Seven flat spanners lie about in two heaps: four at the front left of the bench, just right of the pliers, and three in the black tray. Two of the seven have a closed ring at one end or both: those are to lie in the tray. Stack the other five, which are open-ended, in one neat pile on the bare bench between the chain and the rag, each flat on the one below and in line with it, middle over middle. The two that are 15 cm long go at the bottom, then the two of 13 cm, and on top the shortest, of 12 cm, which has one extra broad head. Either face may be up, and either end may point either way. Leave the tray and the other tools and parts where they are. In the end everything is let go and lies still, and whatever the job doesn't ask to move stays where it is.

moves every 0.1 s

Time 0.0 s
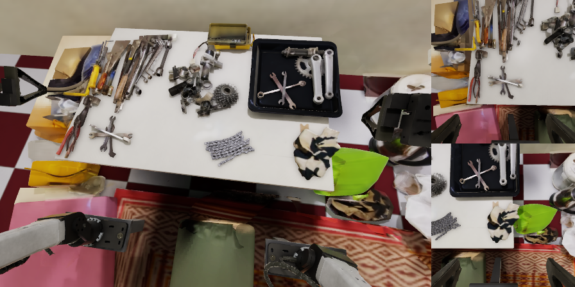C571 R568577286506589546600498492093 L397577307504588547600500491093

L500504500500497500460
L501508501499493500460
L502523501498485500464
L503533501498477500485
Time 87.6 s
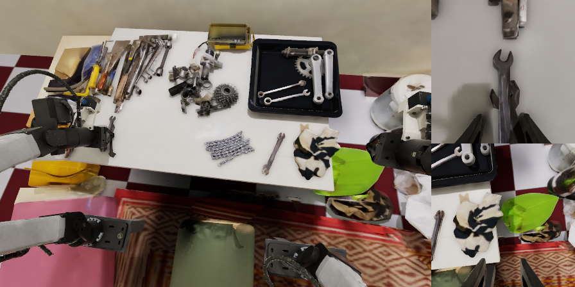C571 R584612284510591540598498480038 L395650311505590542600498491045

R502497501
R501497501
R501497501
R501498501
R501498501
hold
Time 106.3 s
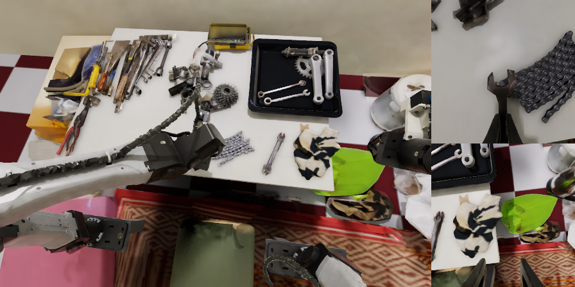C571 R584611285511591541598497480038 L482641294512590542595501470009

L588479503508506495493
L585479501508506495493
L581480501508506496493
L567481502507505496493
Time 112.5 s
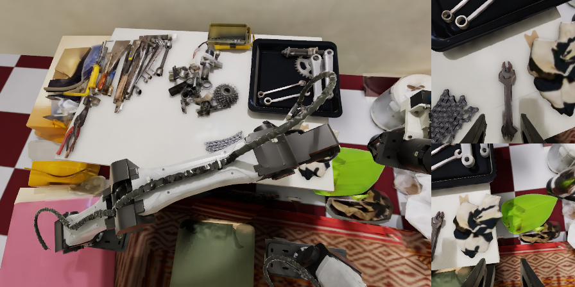C571 R584611285511591541598497480038 L530631292521587545589502454039

L439460473494500503500
L442457471495500497500
L446466471494500496500
L451476473494499495500
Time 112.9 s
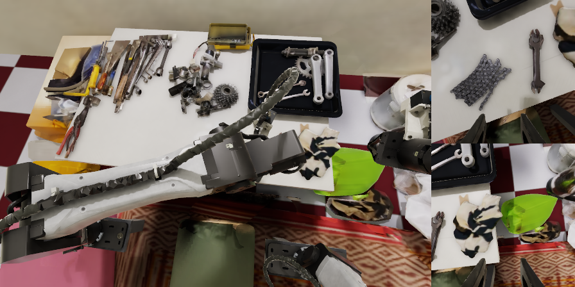C571 R584611285511591541598497480038 L509620284516590541588506454039

L463486478494499495500
L470493481495499496500
L482498486496499496500
L489502489497499495500
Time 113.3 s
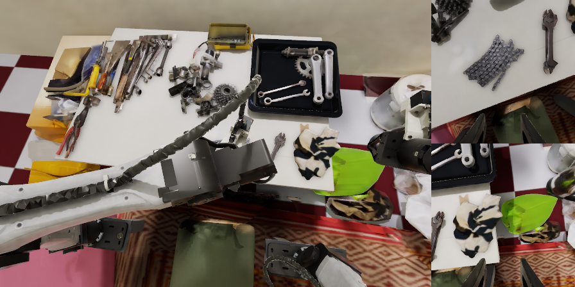C571 R584611285511591541598497480038 L498619279515591539589505454039

L496500493497499495500
L500497495498500495500
L503492497498500494500
L503492497498500495500
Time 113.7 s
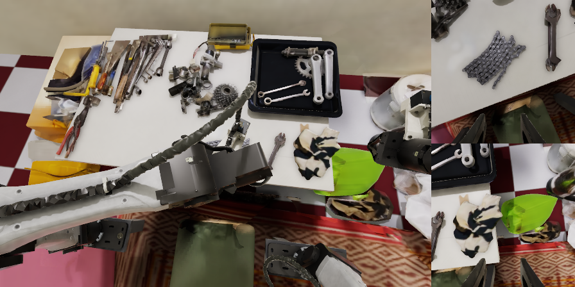C571 R584611285511591541598497480038 L497621279515591538589504454039

L501493496498500495500
L501493497498499496500
L500493497499499496500
L501496498
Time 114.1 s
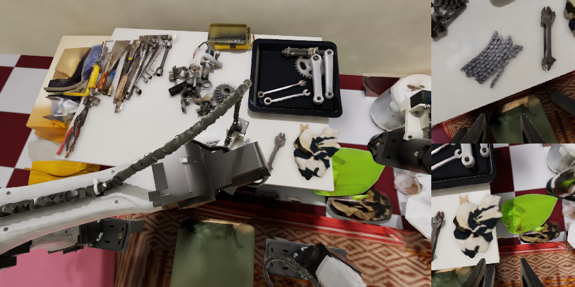C571 R584611285511591541598497480038 L497619278518591537589501454039

hold
hold
hold
hold
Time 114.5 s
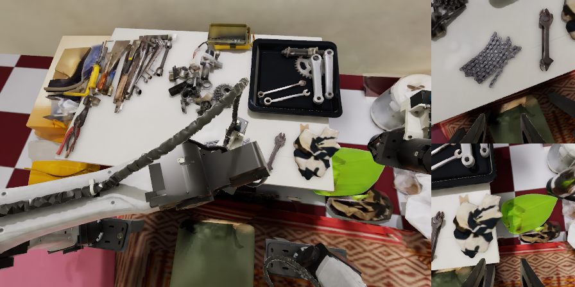C571 R584611285511591541598497480038 L497619278519591537589500455039

hold
hold
hold
hold
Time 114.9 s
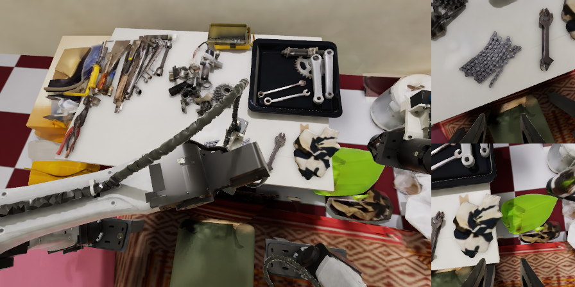C571 R584611285511591541598497480038 L497619277519591537589500455039

hold
hold
hold
hold
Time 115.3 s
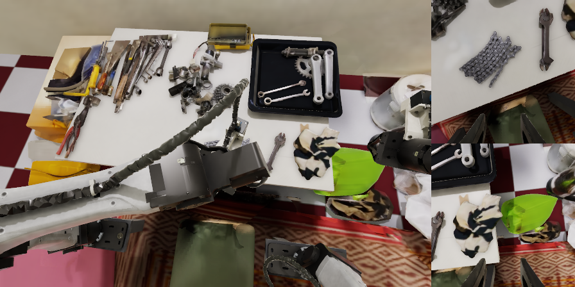C571 R584611285511591541598497480038 L497619277519591537589500455039

hold
hold
hold
hold
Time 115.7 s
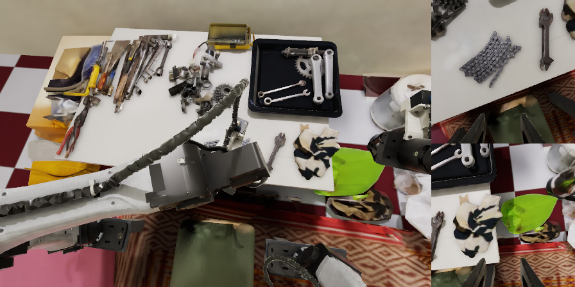C571 R584611285511591541598497480038 L497619277519591537589500455039

done
